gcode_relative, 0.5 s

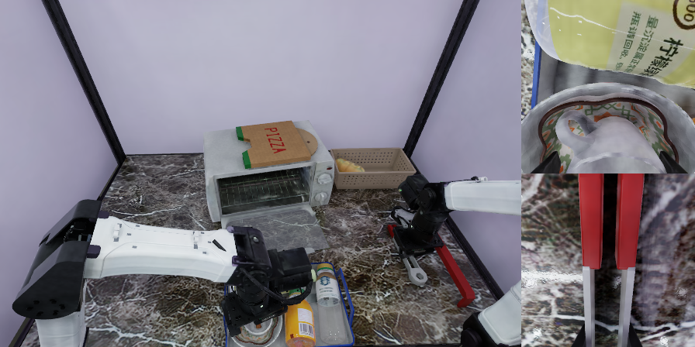R 258 -374 14, 4 -2 -100, 4 -100 3, 25. L 79 38 61, 1 0 -100, 36 -93 1, 73. Camera -159 22 684, 75 0 -66, -2 -100 -2

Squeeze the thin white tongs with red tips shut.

T1 G91 G1 X1.0 Y0.9 Z0.2 A0.0 B0.0 C0.0 S0.0
